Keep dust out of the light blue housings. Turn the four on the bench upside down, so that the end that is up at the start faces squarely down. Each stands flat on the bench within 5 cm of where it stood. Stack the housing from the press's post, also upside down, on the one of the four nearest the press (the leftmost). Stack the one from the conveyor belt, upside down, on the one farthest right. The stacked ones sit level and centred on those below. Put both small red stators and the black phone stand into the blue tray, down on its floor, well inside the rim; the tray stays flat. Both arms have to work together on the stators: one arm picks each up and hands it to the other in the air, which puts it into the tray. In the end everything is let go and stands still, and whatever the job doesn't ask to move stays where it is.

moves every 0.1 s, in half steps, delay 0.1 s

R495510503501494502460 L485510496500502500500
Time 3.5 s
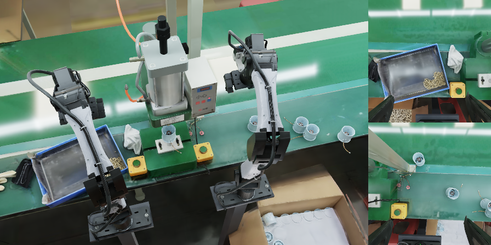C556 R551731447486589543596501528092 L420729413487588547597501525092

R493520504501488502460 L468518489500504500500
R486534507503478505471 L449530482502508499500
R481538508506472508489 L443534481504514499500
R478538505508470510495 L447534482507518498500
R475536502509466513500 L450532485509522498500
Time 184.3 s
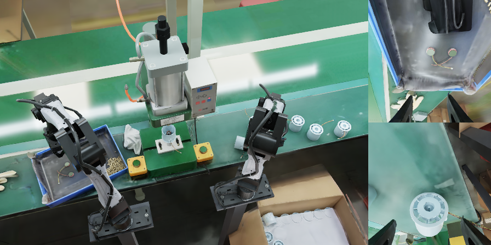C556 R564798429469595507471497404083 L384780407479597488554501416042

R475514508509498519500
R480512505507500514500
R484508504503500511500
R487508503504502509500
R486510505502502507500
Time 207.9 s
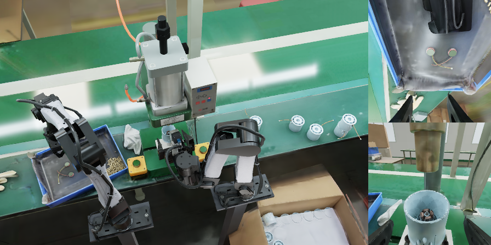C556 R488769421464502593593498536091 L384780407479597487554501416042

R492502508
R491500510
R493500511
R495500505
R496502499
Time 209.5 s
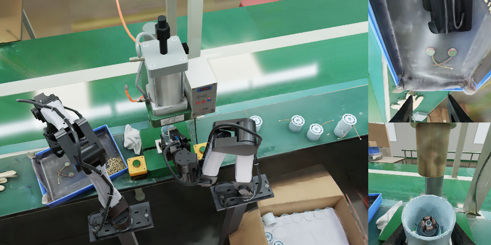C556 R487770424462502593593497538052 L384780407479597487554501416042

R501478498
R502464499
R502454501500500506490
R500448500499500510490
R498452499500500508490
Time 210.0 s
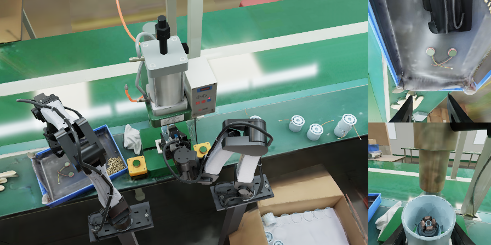C556 R487766424463504593592494538052 L384780407479597487554501416042

R504464485500500508490
R510476470500500508490
R518486455498500506490
R530492450498504506490
R541494461498502501490
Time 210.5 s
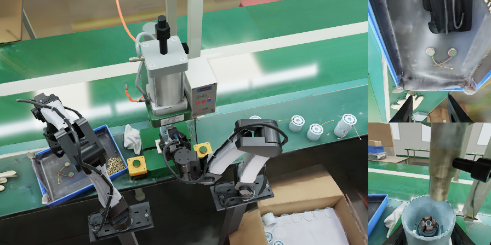C556 R486761418459503591591495541052 L384780407479597487554501416042

R551500472498500493490
R558500482495496488490
R560500485493492486490
R564506494490488485490
R561514497486484484490
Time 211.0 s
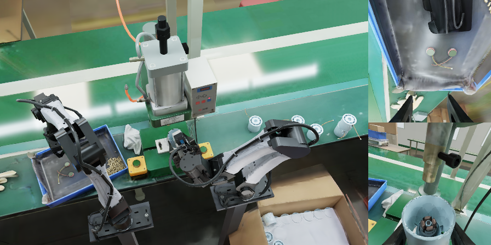C556 R496761413456512589587480545052 L384780407479597487554501416042

R559524503481480478490
R558530509478480475490
R556530515476480473490
R553528512475478471490
R548522506475476469490
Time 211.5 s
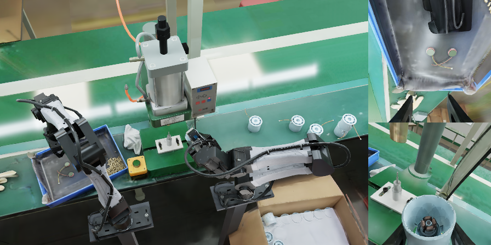C556 R512768416454533582576466556052 L384780407479597487554501416042

R545516503475474469490
R543514501476472467490
R542514497474470464490
R538514496474466464490
R533514498474464466490
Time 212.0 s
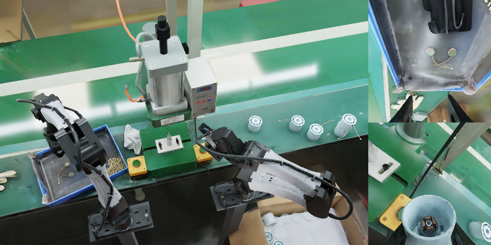C556 R528773420464560572564460565052 L384780407479597487554501416042

R530520504472462466490
R527526507469460467490
R528528518468460471490
R530526529468460473490
R530528537467462475490
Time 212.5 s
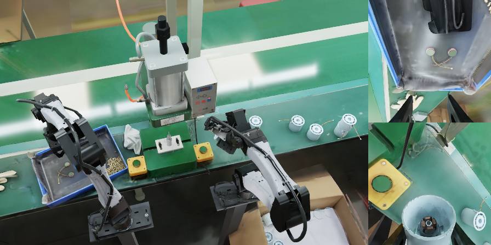C556 R540780424476582552549464580052 L384780407479597487554501416042

R532528544467464475490
R533530548469466475490
R534532552469470475490
R530536549467472475490
R531534547468476473490
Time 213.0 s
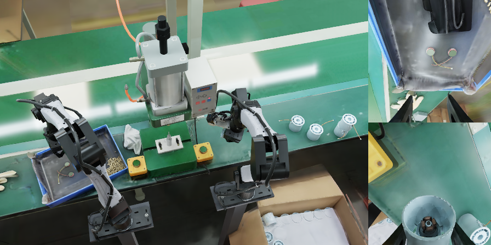C556 R547789434485596522528483594052 L384780407479597487554501416042

R525524531478484480490
R522524525481488478490
R519522522481488478490
R516522519482490481490
R512522509487492486490
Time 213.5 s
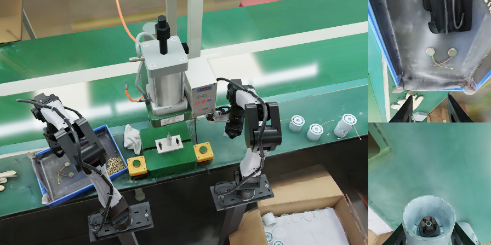C556 R551795441496600503518498598052 L384780407479597487554501416042

R507518504494494490490
R504518501496494493490
R502516499496496493490
R501518498497496495490
R501520496497496495490
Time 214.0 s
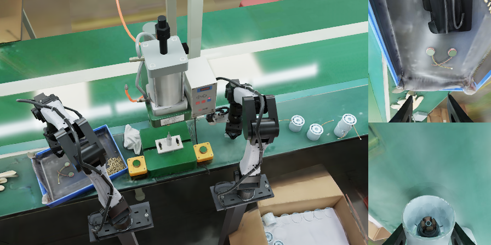C556 R552799442500600499516501599052 L384780407479597487554501416042

R502522494
R501522488495498497490
R502518484495498497490
R503516482495498497490
R501514482495498497490
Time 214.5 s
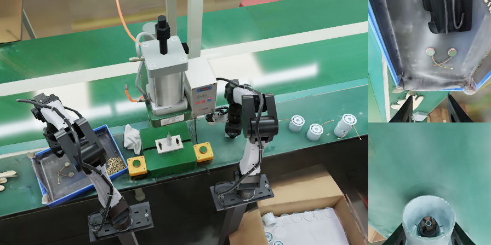C556 R552800443500600500515500599052 L384780407479597487554501416042

R503512482493498496490
R503512482493498496490
R501512482493498496490
R503510482495498497490
R501506488
R502502494
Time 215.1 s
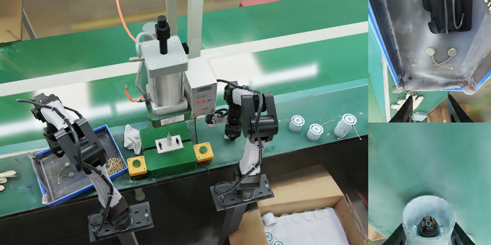C556 R552802442501600498515502599052 L384780407479597487554501416042

hold
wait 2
R500504500
R500508500
R500510500
R499512502
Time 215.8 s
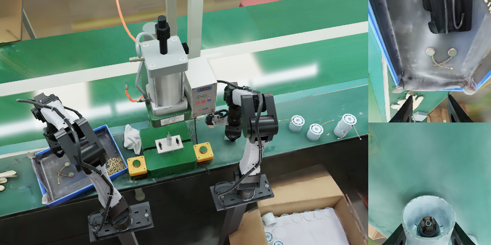C556 R552803441501600497514503599052 L384780407479597487554501416042

R499508504500500500533
R499506502500500500533
R499506502500500500525
R499504504
R499502504
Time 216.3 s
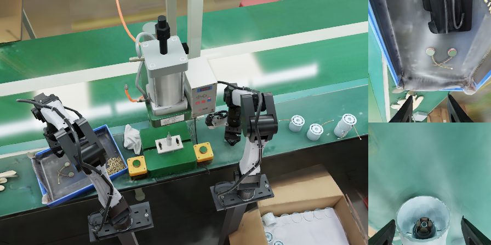C556 R552804441501600497514503599084 L384780407479597487554501416042

R499502504
R501486502501500496500
R504468501500500492500
R509432504500500484500
R511398520506502477500
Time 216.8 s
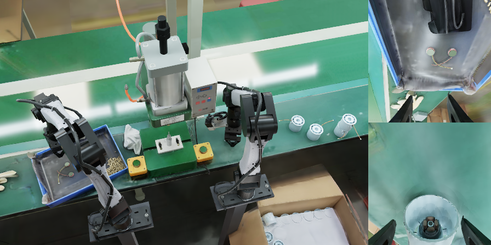C556 R552803438504600492513507599084 L384780407479597487554501416042

R508414533519548484500
R505444535529594493500
R505470522529630501500
R502476515527648507500
R503476513524658510500
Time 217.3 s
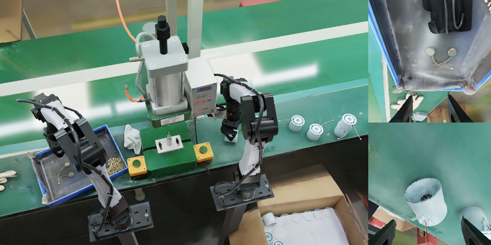C556 R553794440511599494549500587084 L384780407479597487554501416042

R499478510523662514500
R496482509519664515500
R494484509516664517500
R492486506512664518500
R495486505509666519500
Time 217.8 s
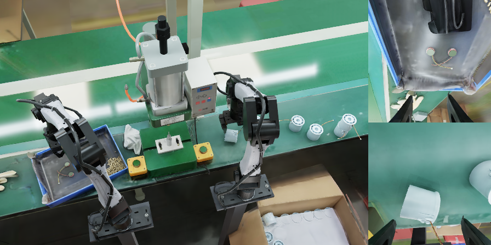C556 R554793440504600497599496509084 L384780407479597487554501416042

R495484505506666518500
R495484505503666519500
R494484507499664518500
R497484505497664518500
R496484507493664519500
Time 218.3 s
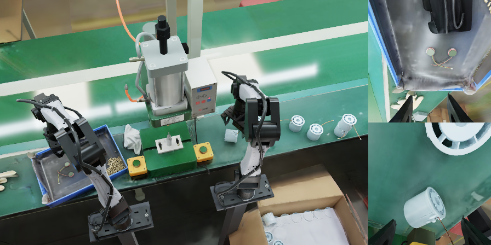C556 R553793440495600497563501422084 L384780407479597487554501416042

R496484507491666518500
R496498507492620529500
R494512507498576541500
R493520504504538549500
R487522503505518551500
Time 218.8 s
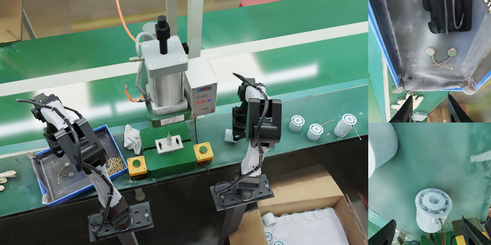C556 R554795440480598501492499400084 L384780407479597487554501416042

R481522501504508540500
R479520501505502528500
R481512503505500520500
R486510505503500513500
R493506504501502511500
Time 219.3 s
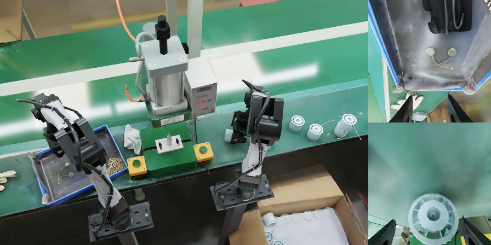C556 R551801440463593504487499401084 L384780407479597487554501416042

R493506502502502507500
R493508504502502507500
R491510504
R491508502
R494502500
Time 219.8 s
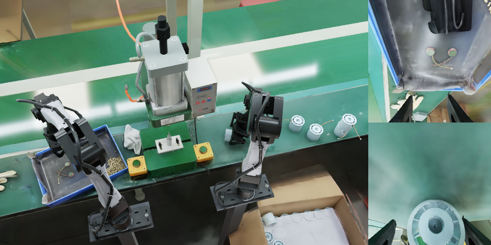C556 R550803441461592504487499401084 L384780407479597487554501416042

R495498503
R495498503
R495496503
R497496503
hold
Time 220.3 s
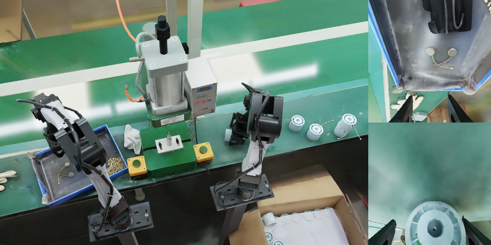C556 R549804441460592505486499401084 L384780407479597487554501416042

hold
hold
hold
hold
R499500502501500498460
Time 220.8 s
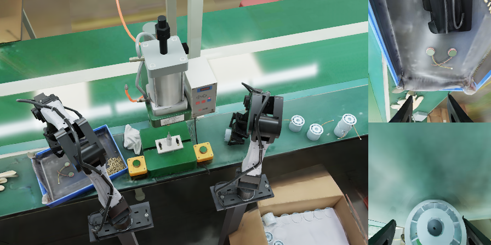C556 R549803441459591505486499401084 L384780407479597487554501416042

R499500502501500498460
R502500501501500498460
R502500501501500498460
R502500501501500498460
R502500501501500498460
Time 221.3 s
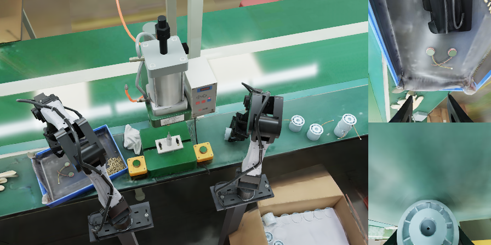C556 R549803441459591505485499401051 L384780407479597487554501416042

R502480501
R502460501
R507454504507494487490
R512452518521488475490
R519458515524482463490
R523466508523478459490
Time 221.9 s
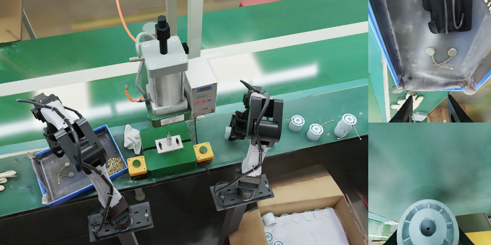C556 R549799440464593505489501401051 L384780407479597487554501416042

R530472504522478454490
R533476500521476452490
R536482497520476449490
R538486496518476447490
R542488497518476447490
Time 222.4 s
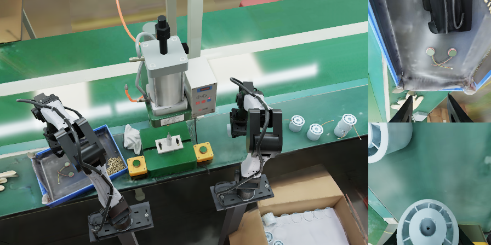C556 R552794441487598514505515401051 L384780407479597487554501416042

R544488497521474445490
R544486497521474445490
R544486497519474445490
R544484499519476445490
R544484499519476445490
